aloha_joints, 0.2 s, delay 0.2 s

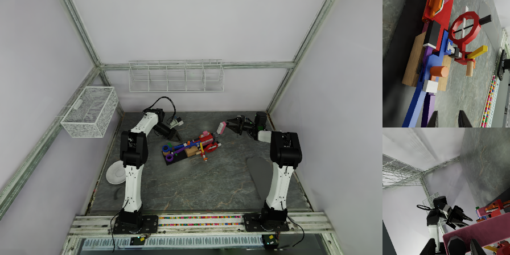R joints -5 128 79 29 -75 90, 513 -191 147, 34 94 -9, -34 3 -94, 36. L joints -9 133 115 -78 50 35, 406 111 119, -19 -75 -64, -56 -45 69, 22. Camera -114 58 871, 64 -2 -77, -2 -100 1
[-0.159, 2.321, 2.005, -1.357, 0.867, 0.603, 0.23, -0.088, 2.229, 1.373, 0.514, -1.306, 1.575, 0.39]

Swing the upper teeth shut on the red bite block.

[-0.159, 2.321, 2.005, -1.357, 0.867, 0.603, 0.22, -0.080, 2.237, 1.376, 0.515, -1.291, 1.574, 0.40]
